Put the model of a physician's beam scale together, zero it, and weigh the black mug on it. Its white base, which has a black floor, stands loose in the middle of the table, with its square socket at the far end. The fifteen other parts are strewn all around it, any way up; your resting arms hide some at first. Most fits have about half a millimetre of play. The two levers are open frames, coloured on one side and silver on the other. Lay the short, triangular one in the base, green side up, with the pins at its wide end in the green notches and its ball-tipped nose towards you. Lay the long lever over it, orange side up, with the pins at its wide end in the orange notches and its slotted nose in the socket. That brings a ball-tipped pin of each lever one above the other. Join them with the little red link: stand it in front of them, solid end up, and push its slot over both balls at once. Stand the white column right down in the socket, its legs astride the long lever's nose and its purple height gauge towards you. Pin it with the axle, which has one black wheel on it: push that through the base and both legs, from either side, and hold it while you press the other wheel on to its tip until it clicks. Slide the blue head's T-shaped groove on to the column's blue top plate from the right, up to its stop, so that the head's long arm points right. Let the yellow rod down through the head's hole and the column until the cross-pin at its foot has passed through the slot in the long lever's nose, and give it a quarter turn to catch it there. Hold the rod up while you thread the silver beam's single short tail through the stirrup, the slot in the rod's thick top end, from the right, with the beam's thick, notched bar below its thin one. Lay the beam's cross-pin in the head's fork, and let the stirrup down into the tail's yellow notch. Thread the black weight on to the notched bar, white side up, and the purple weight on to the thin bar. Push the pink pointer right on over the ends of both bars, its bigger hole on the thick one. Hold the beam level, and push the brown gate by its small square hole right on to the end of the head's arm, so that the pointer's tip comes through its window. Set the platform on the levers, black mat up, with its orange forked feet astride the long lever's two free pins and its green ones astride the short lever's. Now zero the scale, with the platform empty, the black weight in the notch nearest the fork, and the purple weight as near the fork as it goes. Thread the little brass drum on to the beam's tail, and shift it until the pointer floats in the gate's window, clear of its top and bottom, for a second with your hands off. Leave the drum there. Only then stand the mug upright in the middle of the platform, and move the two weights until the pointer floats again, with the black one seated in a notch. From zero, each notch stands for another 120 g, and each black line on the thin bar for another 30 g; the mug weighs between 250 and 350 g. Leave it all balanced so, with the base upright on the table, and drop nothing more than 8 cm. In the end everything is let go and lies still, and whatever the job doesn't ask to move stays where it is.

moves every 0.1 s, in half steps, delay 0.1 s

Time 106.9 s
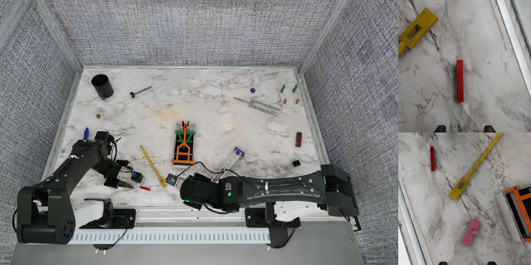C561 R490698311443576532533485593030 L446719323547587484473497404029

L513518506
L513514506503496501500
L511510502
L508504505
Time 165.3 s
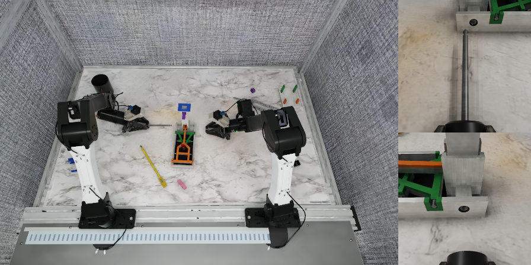C561 R514724383408539499500504600029 L448725393586550499500499400029

R484496501498498508490 L506496487497504507490
R488496500500498507490 L506496487498506508490
R489496498499496506490 L506496487498506508490
R489496498499496506490 L504496488497504507490
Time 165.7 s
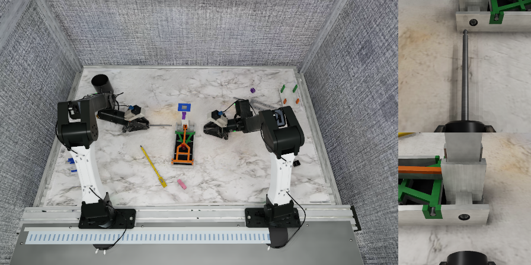C561 R512724383407538499500503600029 L449725393586551499499499400029

R491496497499496506490 L501496490
R492496498499496506490 L498496494
R494496499 L500496496
R496496500 L499496498
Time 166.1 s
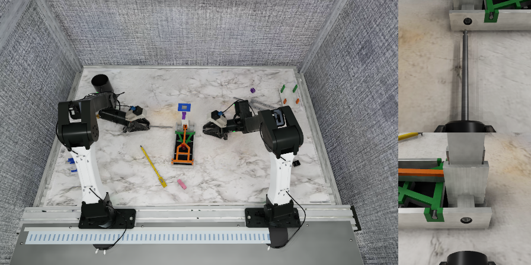C561 R511724383407536498499504600029 L449725391584553497497498400029

R498496501
R499496503
R499496503
R499496503 L499496503
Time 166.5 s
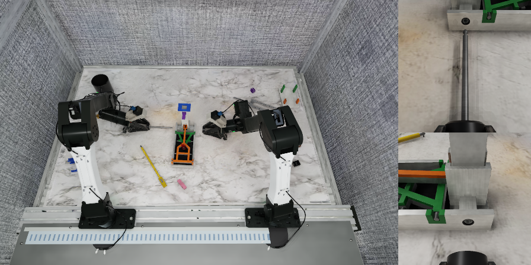C561 R511724382407535497498504600029 L449725391584554496497497400029

L499496503
L499496503
hold
L501496502
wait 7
L506500501
L512500500
L510500501
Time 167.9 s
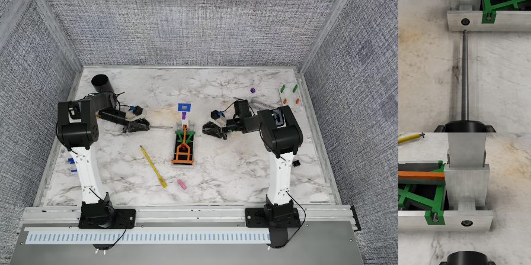C561 R511724383407535497498504600029 L449725391584554496498497400029

L509500503
L509498506
L508498505
L508498505
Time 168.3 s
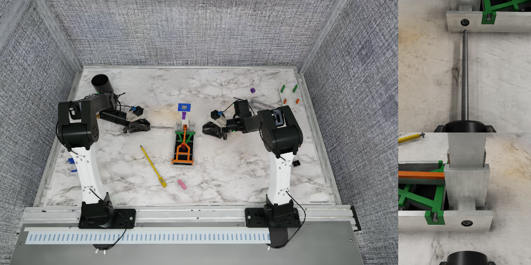C561 R511724383407535497498504600029 L450725390584554496498496400029

L509498503
L508498502
L507498503
L507498503
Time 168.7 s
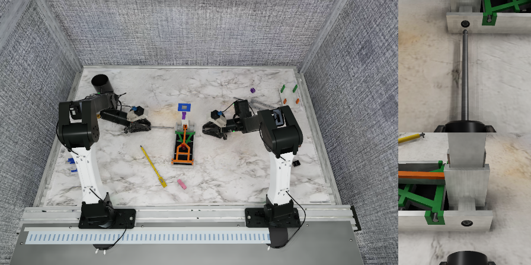C561 R511724383407535497498504600029 L451725391584554496498497400029

L507498503
L507498503
L506498501
hold
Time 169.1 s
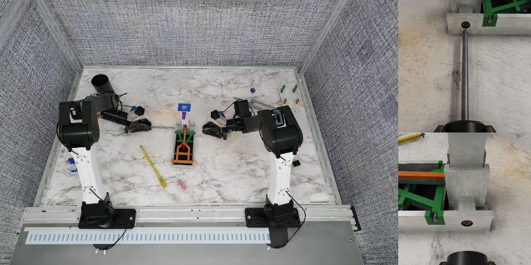C561 R511724383407535497498504600029 L451725391584554497498497400029

hold
hold
L500498500499500498508
L502498499
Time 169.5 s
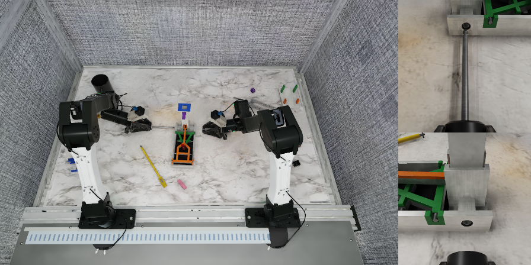C561 R511724383407535497498504600029 L451725391584553497498498400029

hold
L502498499
hold
hold
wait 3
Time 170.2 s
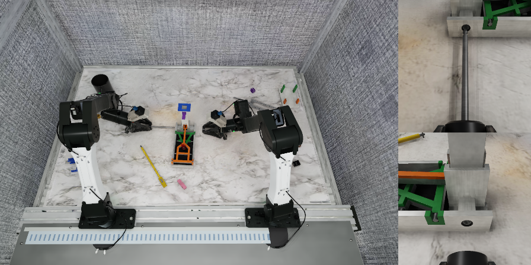C561 R511724383407535497498504600029 L452725391585553497498497400030

hold
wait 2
L502500503
L504500502
L504500502
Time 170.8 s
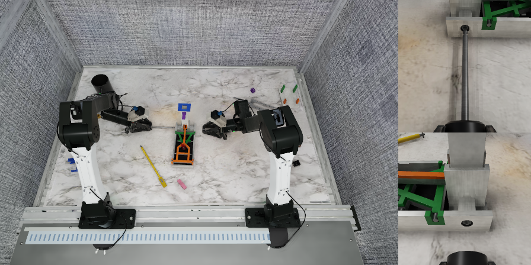C561 R511724383407535497498504600029 L452725390585553496498497400030

L504500502
L502500503
L502500503
L502498503
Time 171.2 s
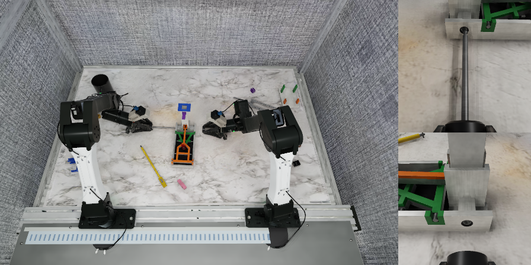C561 R511724383407535497498504600029 L453725390585553496498496400030

L503500505
L502500503
L504500502
hold
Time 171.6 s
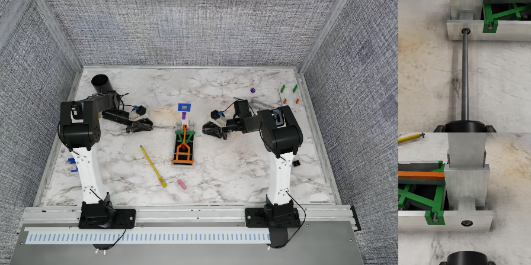C561 R511724383407535497498504600029 L453725391585553496498497400030

L504500500
L504500500
L504500500
L506500498
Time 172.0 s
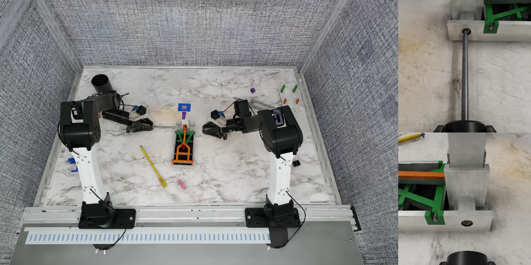C561 R511724383407535497498504600029 L453725391585553496498496400030

L506500498
L507500500
L503500501
L501502502
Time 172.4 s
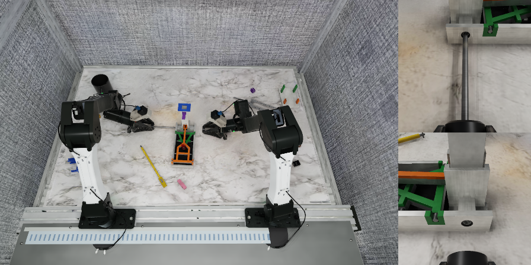C561 R511724383407535497498504600029 L454725391585553496497497400030

L500502500
L501502502
L501502502
L503502501
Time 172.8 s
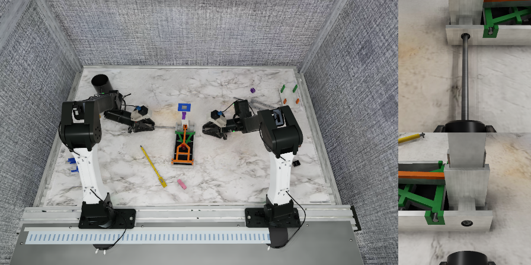C561 R511724383407535497498504600029 L455725391585553496497497400030

L504502502
L506502501
L506502501
L506502501
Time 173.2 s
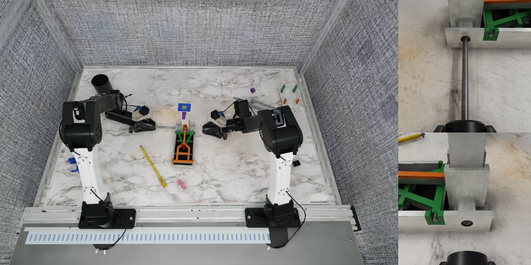C561 R511724383407535497498504600029 L456725391585553496497497400030

L506502501
L506502501
L506502501
L506502501
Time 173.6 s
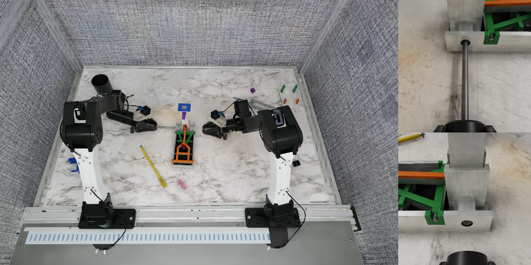C561 R511724383407535497498504600029 L458725390585553496497497400030

L506502501
L506502501
L504502502
L507502503
